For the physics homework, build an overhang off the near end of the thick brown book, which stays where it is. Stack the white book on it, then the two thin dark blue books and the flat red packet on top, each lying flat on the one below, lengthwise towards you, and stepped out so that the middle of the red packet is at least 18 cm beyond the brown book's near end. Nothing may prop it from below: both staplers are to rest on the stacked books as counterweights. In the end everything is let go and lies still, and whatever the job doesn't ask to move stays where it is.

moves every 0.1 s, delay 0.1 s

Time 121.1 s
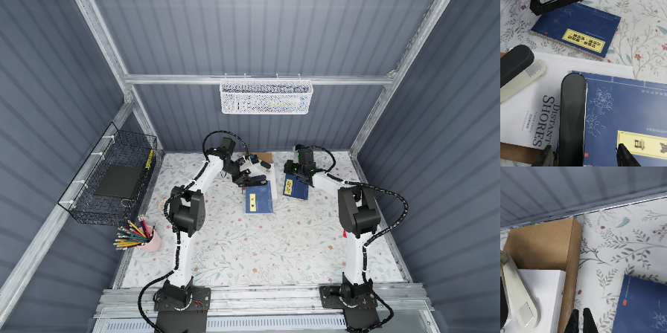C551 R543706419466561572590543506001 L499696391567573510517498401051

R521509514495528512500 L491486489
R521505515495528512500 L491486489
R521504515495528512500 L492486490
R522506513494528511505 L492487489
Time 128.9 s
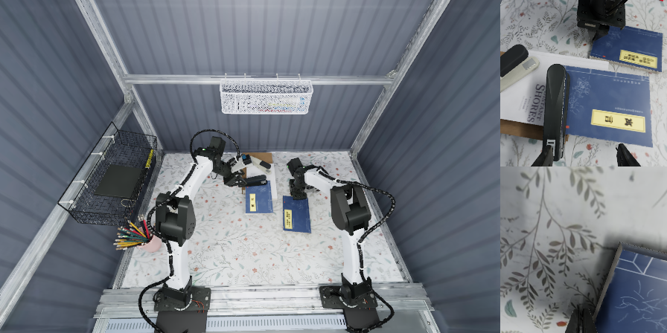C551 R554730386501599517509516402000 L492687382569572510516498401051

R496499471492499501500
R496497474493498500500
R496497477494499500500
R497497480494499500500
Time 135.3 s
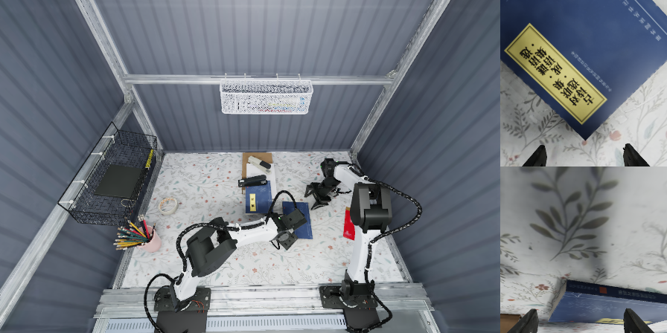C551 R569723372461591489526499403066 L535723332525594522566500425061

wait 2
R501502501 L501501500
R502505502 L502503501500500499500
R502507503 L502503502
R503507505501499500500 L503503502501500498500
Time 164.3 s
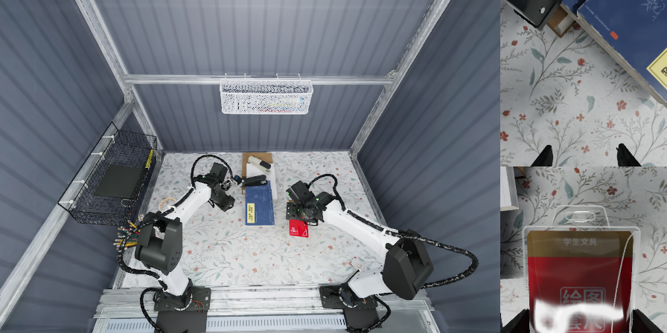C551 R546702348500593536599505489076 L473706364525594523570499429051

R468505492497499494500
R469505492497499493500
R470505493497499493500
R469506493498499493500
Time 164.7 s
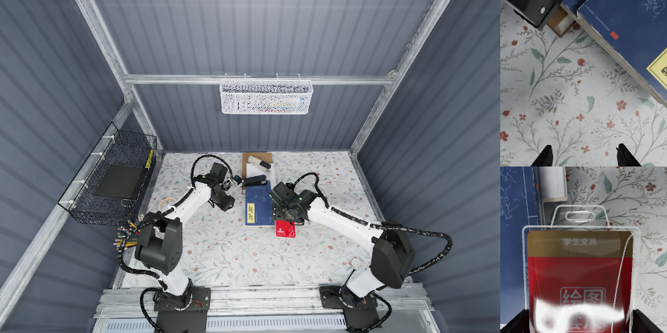C551 R532701347498593536600505493076 L473706364525594523570499429051

R470507492498499493500
R471507492498499493500
R475509493498499492500
R482511494498499492500
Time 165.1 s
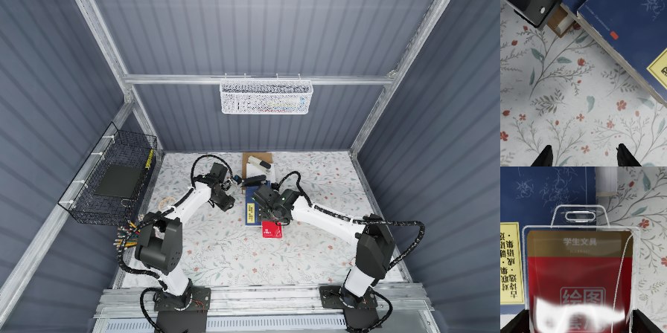C551 R518699346496593535600506497076 L473706364525594523570499429051

R488512495498499492500
R493513495498499492500
R495512496498499492500
R499512496499500492500
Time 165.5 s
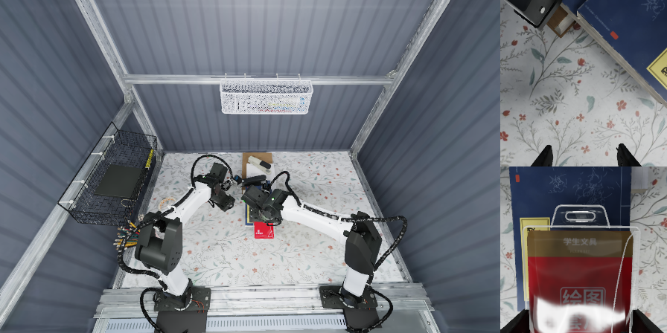C551 R510700345495594535600506499076 L473706364525594523570499429051

R501514496499500492500
R503516496499500492500
R502517497499499492500
R501517498499499492500
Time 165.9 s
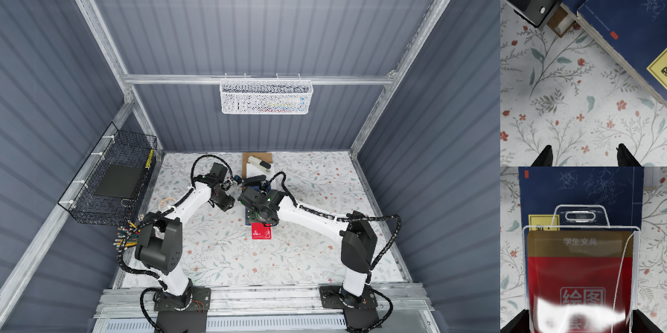C551 R508700345495594534600505499076 L473706364525594523570499429051

R499517498499499493500
R500515498500499493500
R503513498500499493500
R504512499500500494500
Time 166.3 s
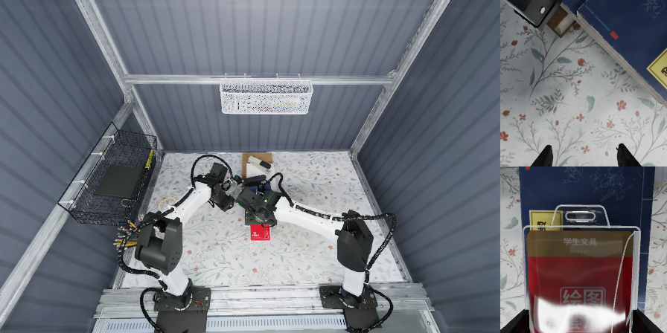C551 R507702344496594533600504500076 L473706364525594523570499429051

R505511500500500494500
R505511500500500494500
R505511500500500494500
R504510500500500495500
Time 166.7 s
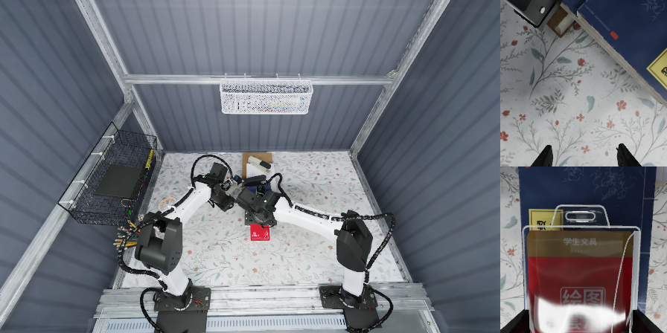C551 R507703344497594533600503500076 L473706364525594523570499429051

R504506499500500496500
R503503499
R503501498
R502501499
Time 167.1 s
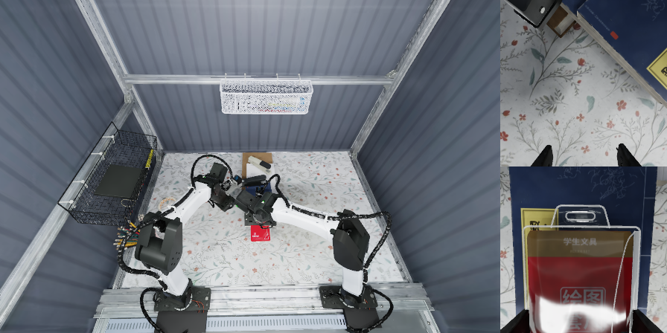C551 R507705344500594534600500500076 L473706364525594523570499429051

R501501499
hold
hold
hold
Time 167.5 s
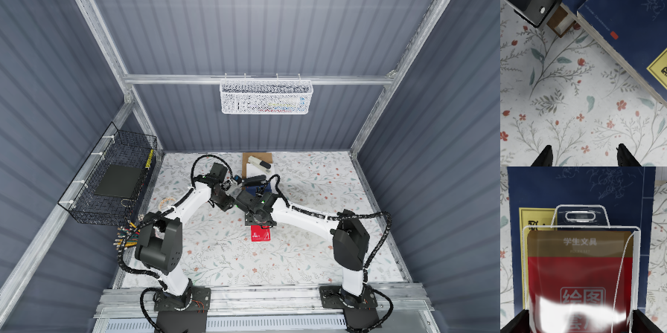C551 R508705344501594534600499500076 L473706364525594523570499429051

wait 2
R500503501
R499505502
R499508503
R501511502
R501511503
R501511502
R502512501
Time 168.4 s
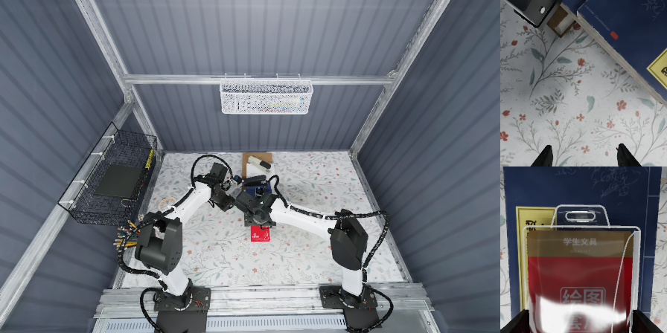C551 R507707345501594534600499500076 L473706364525594523570499429051

R502511501
R503510501
R503508501
R503507500
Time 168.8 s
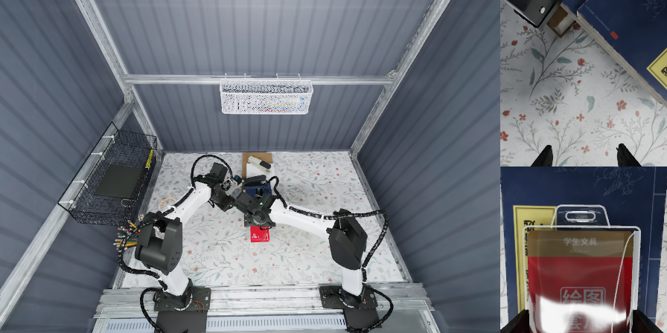C551 R507708345501594534600499500076 L473706364525594523570499429051

R503507500499499499517
R503506501499499500517
R503505500499499500510
R501504499
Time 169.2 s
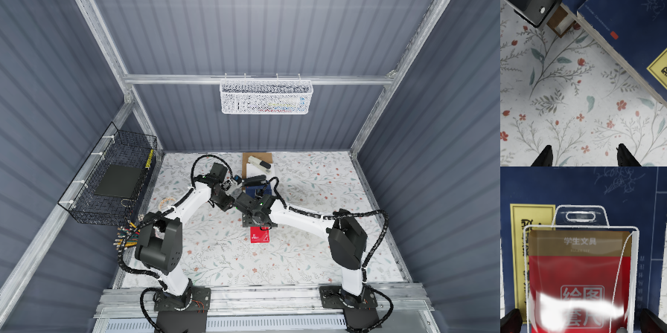C551 R507709345501594534600499501092 L473706364525594523570499429051

hold
hold
hold
hold
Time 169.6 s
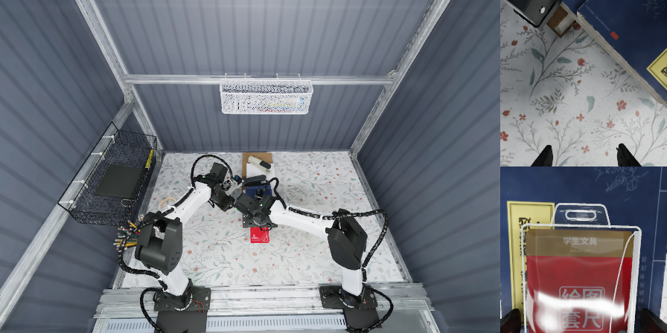C551 R507710345501594534600499501092 L473706364525594523570499429051

hold
hold
R501494499
R501489499
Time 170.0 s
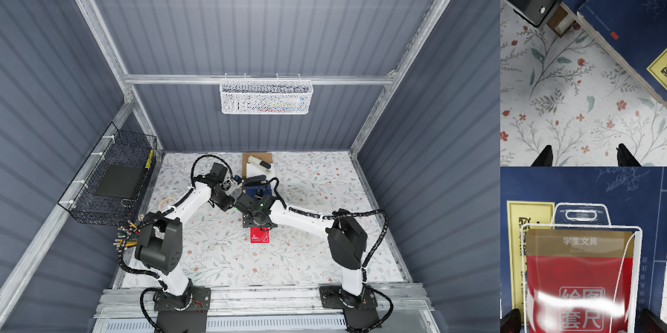C551 R507710345500594533600499502092 L473706364525594523570499429051

R501474500
R499459500
R513460502
R530469501
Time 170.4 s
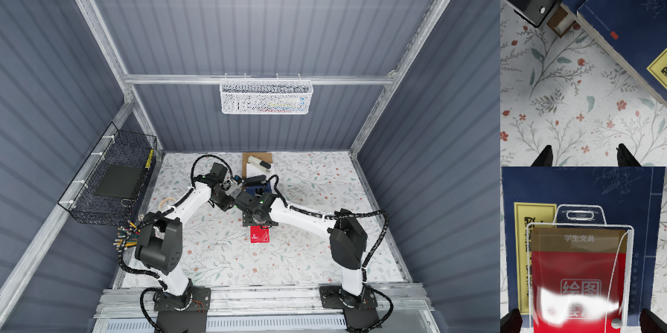C551 R507705345500594533600499502092 L473706364525594523570499429051

R537481498
R541484498
R537485499
R531487499
